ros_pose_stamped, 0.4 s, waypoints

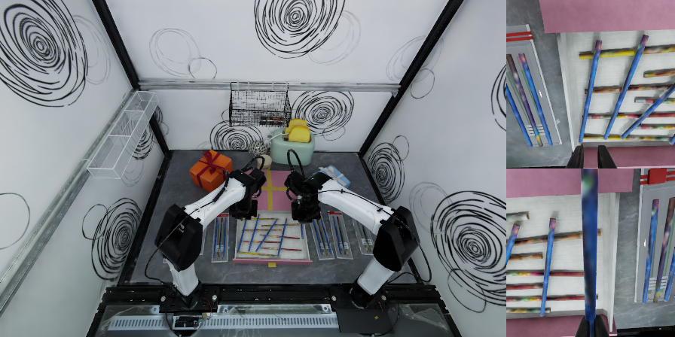R 248 -115 123, -2 -2 -100, -7 -100 2, 6. L 260 116 126, 0 0 -100, -6 -100 0, 11. Camera -117 97 884, 64 -2 -77, -1 -100 2
right_pose: {position: {x: 0.2479, y: -0.1148, z: 0.1233}, orientation: {x: 0.999, y: -0.033, z: -0.010, w: 0.008}}
right_gripper: {position: 0.0060}
left_pose: {position: {x: 0.2600, y: 0.1157, z: 0.1261}, orientation: {x: 1.000, y: -0.031, z: 0.001, w: 0.000}}
left_gripper: {position: 0.0106}

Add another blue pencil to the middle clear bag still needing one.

right_pose: {position: {x: 0.2511, y: -0.1142, z: 0.1310}, orientation: {x: 1.000, y: -0.020, z: -0.002, w: 0.004}}
right_gripper: {position: 0.0000}
left_pose: {position: {x: 0.2570, y: 0.1145, z: 0.1309}, orientation: {x: 1.000, y: -0.017, z: -0.003, w: 0.000}}
left_gripper: {position: 0.0102}
